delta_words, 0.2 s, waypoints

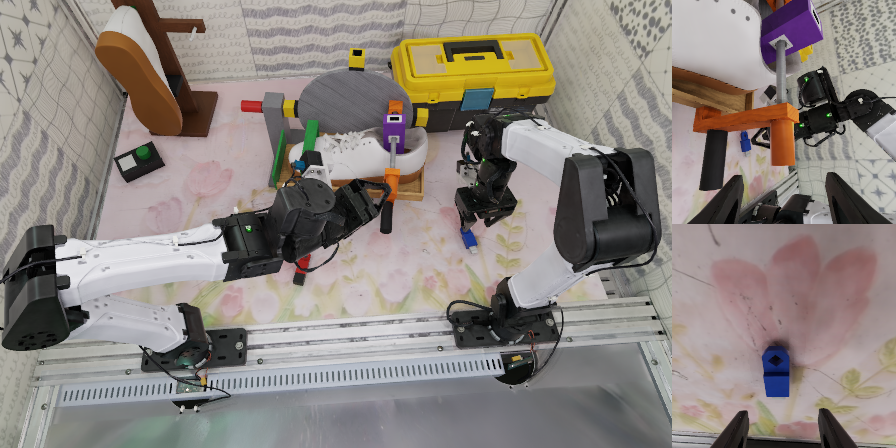R 284 772 420, 2 98 -18, 98 1 20, 50. L 52 589 370, 71 34 62, 48 -88 -6, 59. Camera 833, -2 88 48, 100 2 0

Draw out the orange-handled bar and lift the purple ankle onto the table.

R right 3 up 57 away 24 tipaway 6 ccw 7 tipleft 7 open 1 L open 1
